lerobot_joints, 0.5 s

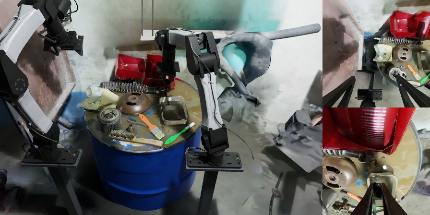R joints 25 118 103 -67 3 19, 390 -128 114, 14 3 -99, 11 -99 -1, 19. L joints -15 77 99 -85 -7 -14, 273 257 319, 46 0 -89, 1 -100 0, 92. Camera -614 -133 790, 77 3 -64, 3 -100 0
{"right_j1.pos": 25.4, "right_j2.pos": 117.8, "right_j3.pos": 102.9, "right_j4.pos": -66.5, "right_j5.pos": 2.6, "right_j6.pos": 19.0, "right_grip.pos": 21, "left_j1.pos": -15.4, "left_j2.pos": 76.7, "left_j3.pos": 99.4, "left_j4.pos": -85.2, "left_j5.pos": -6.6, "left_j6.pos": -14.3, "left_grip.pos": 100}

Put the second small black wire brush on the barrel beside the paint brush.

{"right_j1.pos": 25.3, "right_j2.pos": 118.1, "right_j3.pos": 104.6, "right_j4.pos": -71.0, "right_j5.pos": 2.0, "right_j6.pos": 18.4, "right_grip.pos": 8, "left_j1.pos": -15.4, "left_j2.pos": 76.7, "left_j3.pos": 99.4, "left_j4.pos": -85.2, "left_j5.pos": -6.6, "left_j6.pos": -14.3, "left_grip.pos": 100}
